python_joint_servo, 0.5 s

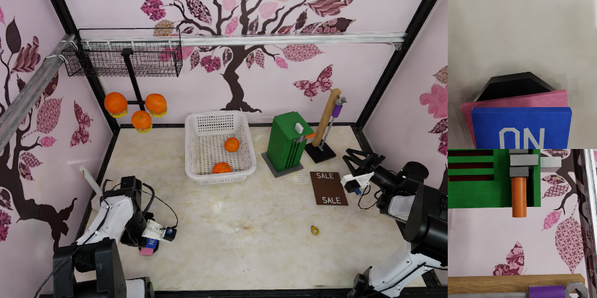R joints -29 98 37 62 -68 -90, 395 -340 208, 77 63 1, -1 1 100, 34. L joints 8 76 42 -58 0 109, 186 330 60, -2 0 -100, -98 19 2, 41. Camera -139 77 873, 65 -1 -76, -2 -100 -1
right.servo_j([-0.504, 1.706, 0.640, 1.085, -1.180, -1.563])
right.gripper.move(0.034)
left.servo_j([0.147, 1.325, 0.741, -1.005, 0.004, 1.907])
left.gripper.move(0.041)

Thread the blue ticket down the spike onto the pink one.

left.servo_j([0.143, 1.368, 0.666, -0.858, 0.010, 1.913])
left.gripper.move(0.030)
